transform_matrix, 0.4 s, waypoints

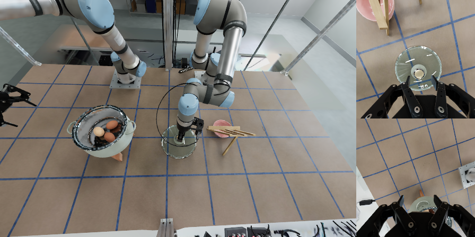R 602 -550 362, -10 3 -99, -94 33 10, 88. L 580 81 117, 1 0 -100, 96 -29 1, 66. Camera 870 11 807, -50 6 -86, 3 100 6
right matrix: -0.332 -0.938 -0.099 0.602 -0.943 0.331 0.032 -0.550 0.003 0.104 -0.995 0.362; gripper: 0.088
left matrix: 0.292 0.956 0.010 0.580 0.956 -0.292 0.004 0.081 0.007 0.009 -1.000 0.117; gripper: 0.066

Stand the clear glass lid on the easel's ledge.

right matrix: -0.331 -0.939 -0.099 0.602 -0.944 0.329 0.031 -0.550 0.003 0.103 -0.995 0.362
left matrix: 0.250 0.968 0.001 0.577 0.968 -0.250 -0.005 0.070 -0.004 0.002 -1.000 0.083; gripper: 0.068
